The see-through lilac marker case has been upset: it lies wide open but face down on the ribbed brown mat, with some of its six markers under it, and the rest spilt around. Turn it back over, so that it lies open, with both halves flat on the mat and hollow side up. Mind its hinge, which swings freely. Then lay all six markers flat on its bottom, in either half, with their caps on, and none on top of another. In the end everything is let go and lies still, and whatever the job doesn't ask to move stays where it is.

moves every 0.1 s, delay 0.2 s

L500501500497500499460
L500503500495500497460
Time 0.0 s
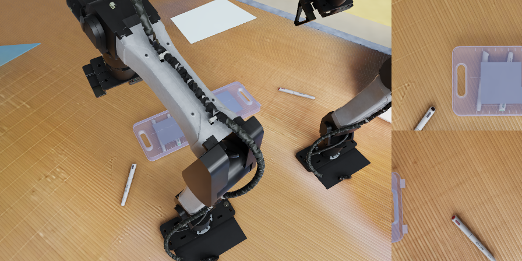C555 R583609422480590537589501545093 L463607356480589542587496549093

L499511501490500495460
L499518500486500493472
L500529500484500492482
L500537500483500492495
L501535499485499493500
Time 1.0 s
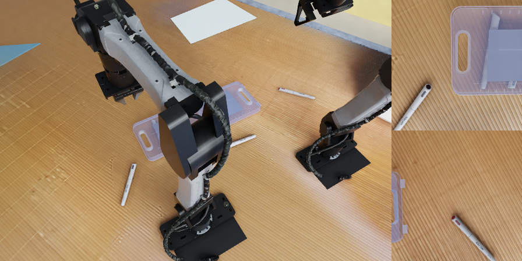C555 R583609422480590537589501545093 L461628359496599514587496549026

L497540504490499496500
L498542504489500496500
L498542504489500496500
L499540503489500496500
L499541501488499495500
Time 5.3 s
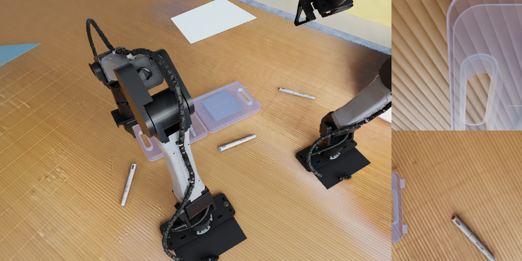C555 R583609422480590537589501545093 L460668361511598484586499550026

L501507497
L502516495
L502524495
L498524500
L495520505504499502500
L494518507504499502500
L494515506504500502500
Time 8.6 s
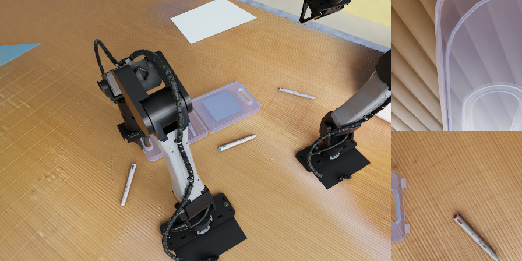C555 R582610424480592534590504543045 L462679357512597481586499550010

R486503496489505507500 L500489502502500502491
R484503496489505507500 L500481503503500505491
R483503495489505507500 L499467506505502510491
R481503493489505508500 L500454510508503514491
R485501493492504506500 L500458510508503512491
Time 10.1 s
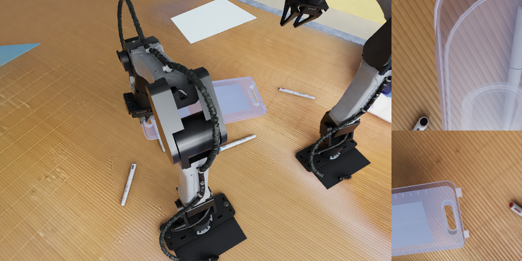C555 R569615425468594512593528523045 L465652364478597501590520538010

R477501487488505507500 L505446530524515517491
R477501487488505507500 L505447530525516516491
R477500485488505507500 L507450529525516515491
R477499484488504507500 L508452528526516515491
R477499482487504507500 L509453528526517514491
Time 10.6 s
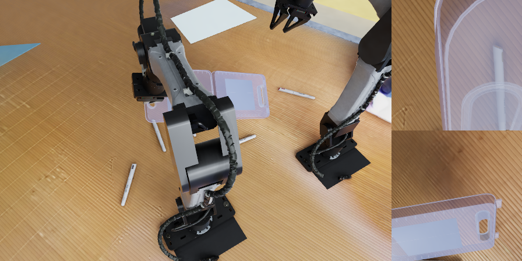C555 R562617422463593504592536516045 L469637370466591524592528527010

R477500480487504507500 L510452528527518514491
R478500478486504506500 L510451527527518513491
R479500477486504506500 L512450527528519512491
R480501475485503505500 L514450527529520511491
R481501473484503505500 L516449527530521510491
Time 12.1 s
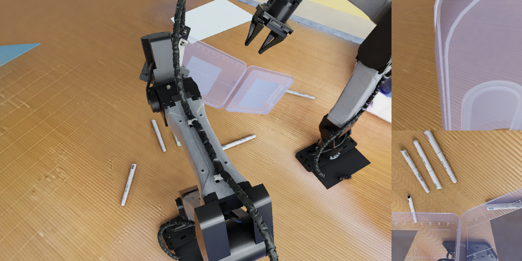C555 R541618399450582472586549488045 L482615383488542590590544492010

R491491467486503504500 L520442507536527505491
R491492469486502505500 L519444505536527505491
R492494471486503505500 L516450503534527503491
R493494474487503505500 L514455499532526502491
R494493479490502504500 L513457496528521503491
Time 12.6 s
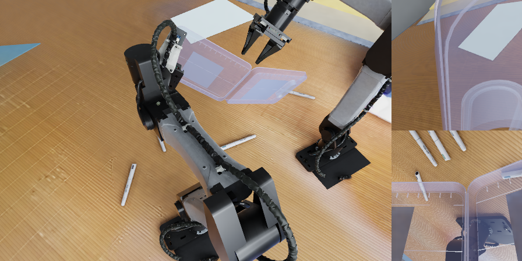C555 R538617390447576464585549480045 L483610386509519598588545484010

R495493484493501504500 L512460493524517503491
R496494486494501503500 L510463491520513504491
R498495487495501503500 L506470491517510503491
R498495487496500503500 L503476491514508502491
R498495487496500503500 L502480492512507502491
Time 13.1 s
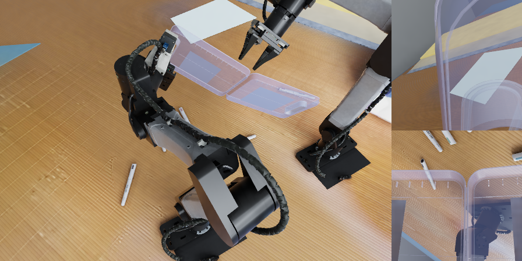C555 R536618386444572459583549473045 L483606387526499597587544477010

R498495487496500502500 L501482492512506502491
R499495489496500502500 L502481492510505502491
R500495490497499502500 L503481493509504503491
R501494491497499502500 L504479493508503504491
R502494491497499502500 L504481494507502504491
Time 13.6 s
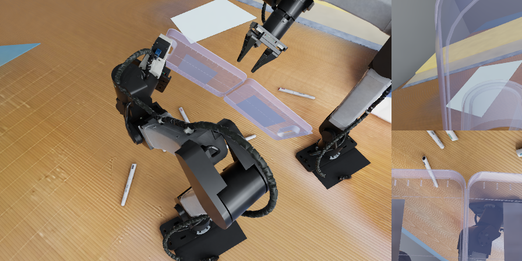C555 R535618384443571458582549472045 L482606387532492594587543474010

R502494491497499502500 L503483494506501503491
R502494491497499502500 L502484495506501503491
R502495491497499502500 L502484495506500503491
R502495491497499502500 L502484495506500503491
R502495492 L502485495506500503491
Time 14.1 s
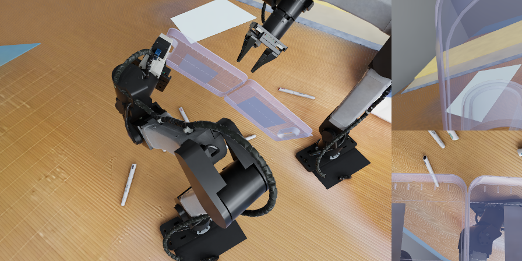C555 R535618384443571458582550472045 L483605386533491594586544474010

R502496493 L502485495506500503491
R502497494 L502485495506500503491
R502497494 L502485495505500503491
R502497494 L502486495505500503491
R502497494 L501486496505500503491
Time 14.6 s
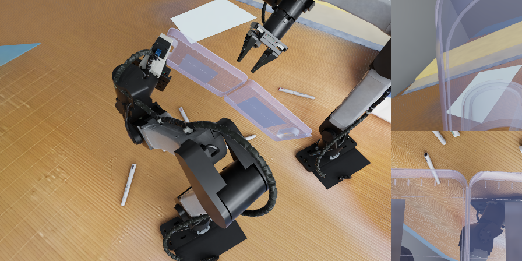C555 R535618384442570458582550471045 L483605386534490594586544474010

R502497494 L502486495505500503491
R502497495 L501486495505500503491
R501498496 L501487496505500502491
R501499497 L502487496505500503491
R501500497 L502488496504500503491
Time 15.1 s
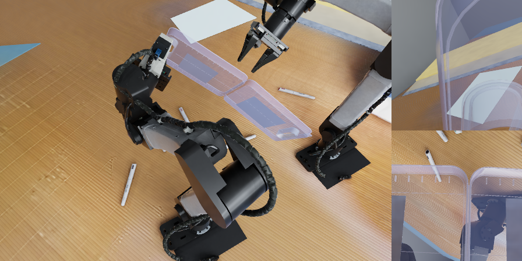C555 R535617383441569457581551471045 L483604386534490594586545474010

R501500498 L501489496504500502491
R501500498 L501489496504500502491
R501500498 L501489496504500502491
R501500498 L501489496504500503491
R501500498 L501489496504500503491
R501500498 L502490496503500502491
L502490497503501502491
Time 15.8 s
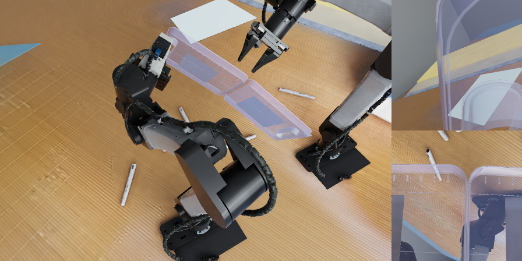C555 R535617383442569457581551471045 L483604386533489594586545475010

L502491497503501502491
L502491497503500502491
L501491497503500502491
L501491497503500502491
R495504494 L501491497503500502491
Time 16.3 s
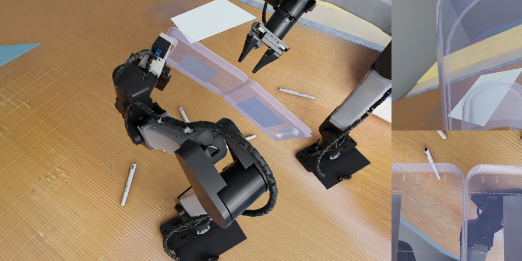C555 R535617382442569456581550471045 L483604386534489593585545475010

R491507488 L501491497503500502491
R487511482 L501491497503500502491
R485511484 L501492497503500502491
R484511489502503501500 L502493498
R487508497503504500500 L501495499
R487508501504505500494 L501497499
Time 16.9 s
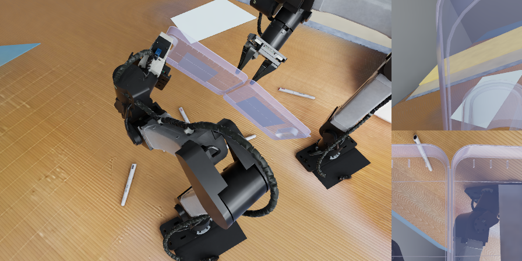C555 R533620372444568452583549473045 L483602385534487593585547476010

R489508503504505500494 L501498500
R490508502503504500500 L501498500
R491506502503504500500 L501498500
R492506503504503501500 L500498500
R492506503504503500493 L500498500
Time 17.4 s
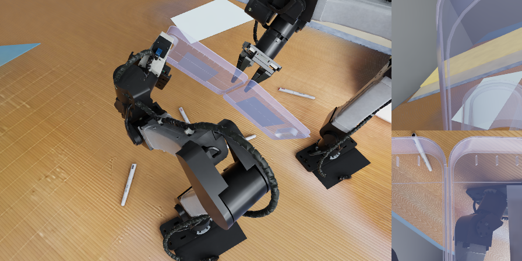C555 R530623370444568453583549472040 L483602385534487593585547476010

R492506503504503501493 L500498500
R492505504503503500500 L500498500
R494505505503503500489 L500498500
R495503506503503500489 L500498500
R496503506503502500484 L499498500
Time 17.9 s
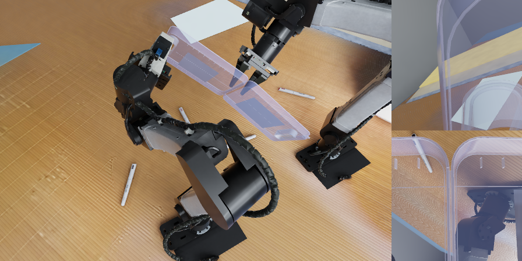C555 R528624368443568454582549471028 L484602385535487593584547475010

R498504506503502500490 L499498500
R498503506503502500483 L499498501
R498503506503502500487 L499498501
R499504506503502500495 L498498501
R499504506503502499495 L499498501
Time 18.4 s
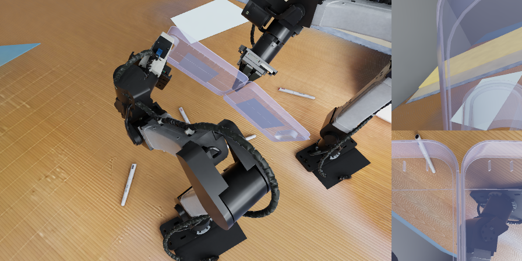C555 R528624368443568454582550471006 L484602385535487593584547475010

R499504506503502499495 L499498501
R499504506503502499495 L499498501
R499504506503502499495 L499498501
R499504505503502499495 L499498501
R499504506503501499495 L499499501
R499504506503501499495 L499499501
R499504506503502499495 L499499501
R499505506503502499495 L499499501
R499505505503501499495
R499505505503501499495
R499505505503501499495 L499499500
R499505505503501499495 L498499500
R499504505503501499495 L498499500
R499504505502501499495
R499504505
R499504505
R500504505
R500504505502501499495
R500504505
R500504505
R500505505
R500505505
R500504504
R500504504 L500499500500500500515
R500504504 L500499500500500500515
R500504503 L500499500500500500512
R499500502 L502503500
L502503500
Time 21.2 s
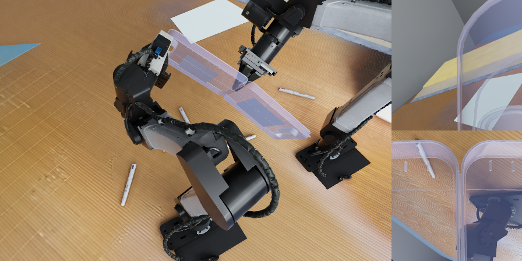C555 R528624369443569456582550472006 L483601385533486593585547477023

L502503500
L500504493
L497506487
L492509476
L487514467
R501502505500503496495 L487520472492498499513
R502503510502504493495 L489523480485495498513
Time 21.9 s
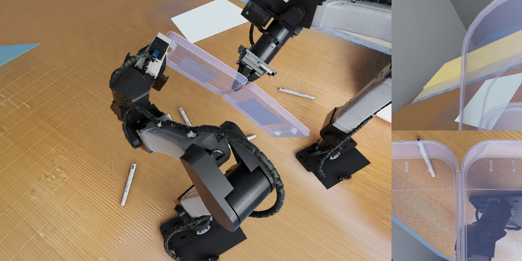C555 R527624369442569456582552475006 L481601380534486593584548477024

R502505518506506489495 L492532487479493495507
R499503524510505489495 L493545491476493493500
R499504527513505489495 L488562492474492489500
R501507528514505488495 L486571491474492487500
R502507524512504489495 L490560490479494489500
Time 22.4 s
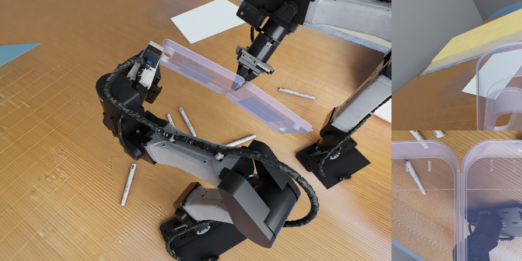C555 R528628374450579463587542473006 L475606373520501598588543481036

R501508523513504489495 L493554487481496491500
R501508523514504489495 L494552485481497492500
R501507522513504490495 L495548485483498492500
R500510523514504490495 L495547482482499493500
R500512524515504489495 L496547479482499493500
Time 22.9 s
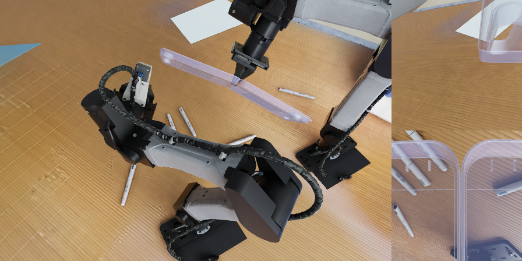C555 R529632382461589476591532473006 L468623369509522597594530485036

R499511521514503491495 L498540481484500494500
R498512523515504490495 L501540478483501494500
R498514525517505490495 L501540476481502494500
R496511522515504492495 L503532480485502494500
R496515525517505492495 L504533478483503494500
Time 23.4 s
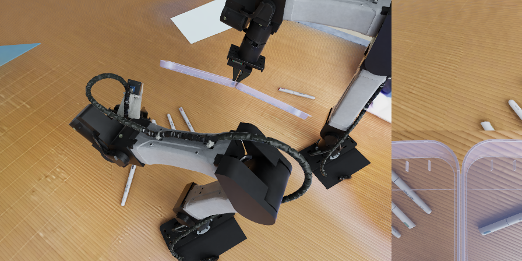C555 R530639388475596489594522474006 L463637362503543590597521487036

R497520527519505490495 L505534474481503494500
R498528530522506488495 L502534470478502494500
R500534530522507486495 L503534468476502494500
R500537531523507486495 L506532469476502494500
R500536532525508486495 L506530469475502494500
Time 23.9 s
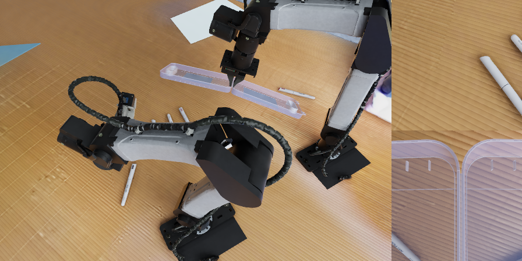C555 R530649395491599509596511473006 L458649351501567574598514486036

R499536531526508487495 L507528469475501494500
R500537530526508487495 L506526469475501494500
R500524525521506492495 L509519478483501494500
R500521524520506493495 L509518479483501494500
R499520523520505493495 L509518479481501494500
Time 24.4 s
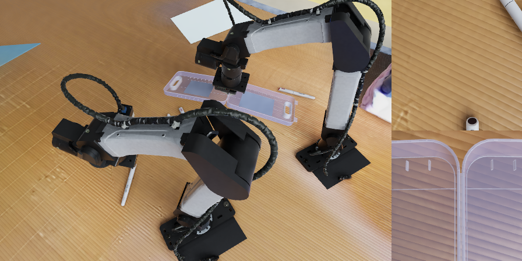C555 R531664402509595529595501469006 L455657341499586552598510485036

R499523520518505493495 L508519478478500494500
R501525516516504493495 L509520478476499494500
R502517513513503495495 L511520480475498494500
R505514509509502496495 L511519481475497494500
R505513505505501496495 L511517484477496494500
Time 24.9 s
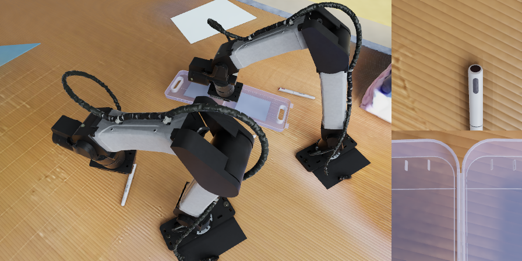C555 R530674407517589543593500464006 L453662333497596527599507486036

R504513503503501497495 L511516487479495494500
R503512502502501498519 L512512491486496494500
R503511501501501498519 L513509494492497493500
R503510500501501498515 L513507496496498493500
R502506500 L514506499498500492500
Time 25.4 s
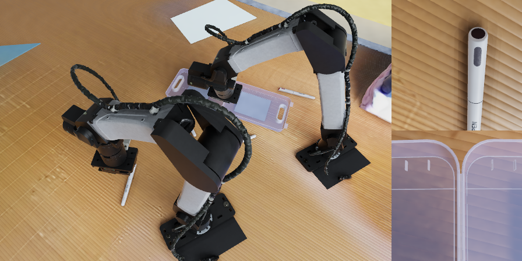C555 R530676409519586548593500464023 L452666328495600500599505490036

R503505500 L515507500499501492500
R503505500 L515507501500502492500
R502494499 L516507501500502492500
R501484498 L516507502500502491500
R493472494499497498500 L516507502500502491500
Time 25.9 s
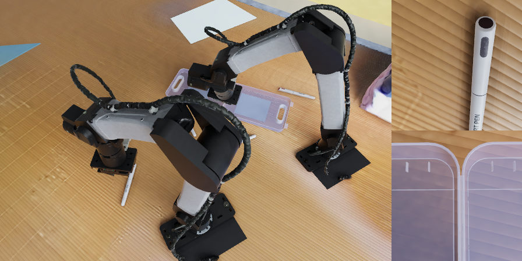C555 R530676409518586548593501463024 L452666327494600499599506492036

R484462489497492499500 L516507502500502491500
R483462487496491499500 L516507502500502492500
R480466481494488498513 L516507502500502492500
R478470478492486497513 L514506502501502492500
R476474476492485497507 L513505501501501493500
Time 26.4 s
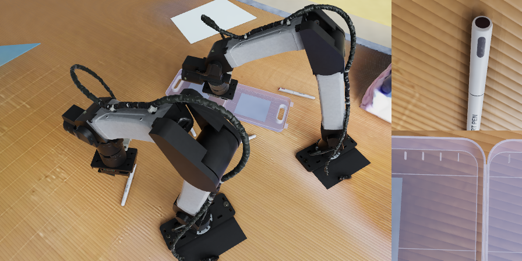C555 R524668406515588546595500468027 L453666327495600498600505491036

R473483474492484496500 L513505502501501493500
R473493473491484494500 L512505502501501493500
R473500473491485493500 L512505502501501494500
R472502472491485494500 L512505502502501494500
R471502472491485495500 L511505502502501494500
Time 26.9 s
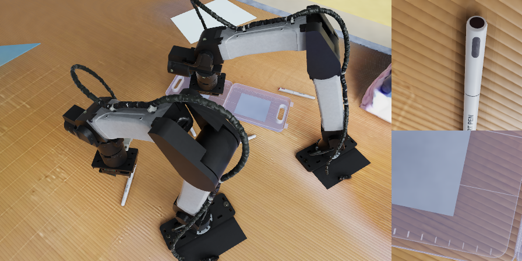C555 R511659398505592539599501485036 L453666327496600497600504491036

R471503472492485495500 L512505502502501494500
R470507472491484495500 L512505502502501494500
R471511473491484495500 L512505503502501494500
R475512475492485495500 L512505502502501494500
R486510482494489496500 L512505502502501494500
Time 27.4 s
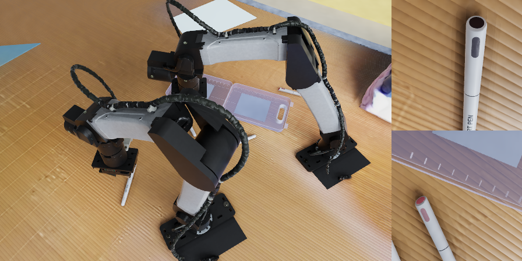C555 R495659387499596529600499505036 L453666327496600497600503491036

R490510484494489496500 L511505502502501494500
R491510487495489496500 L512505502502501494500
R487511488495489497500 L512505502502501494500
R489512488495489497500 L512505503502501494500
R492511488496491497500 L512505502502501494500
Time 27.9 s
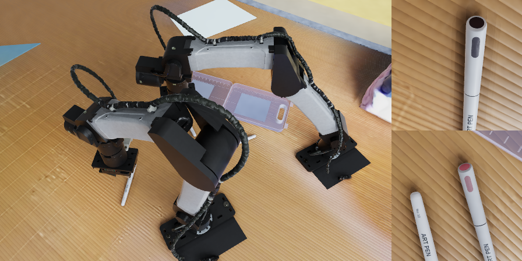C555 R489662382497598521599499517036 L453666327496600497600503491036

R495508491497493497500 L512505502502501494500
R496508492497493498500 L512505502502501494500
R496510493497492498500 L512505502502501494500
R497512494496491498500 L512505502502501494500
R496514494496490498500 L511505502501501494500
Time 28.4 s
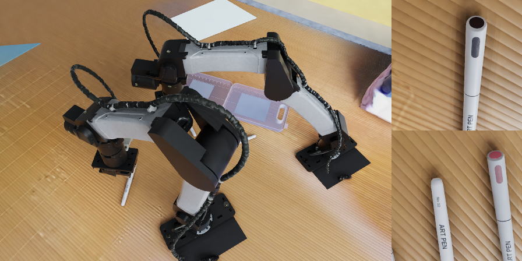C555 R486664379496599516597499525036 L453666327496600498600503491036

R496514496497492498500 L509504501500501495500
R497512497499495498500 L507504499500501496500
R498511498500497499500 L506503499
R498508500 L505503500
R498507500 L504503499
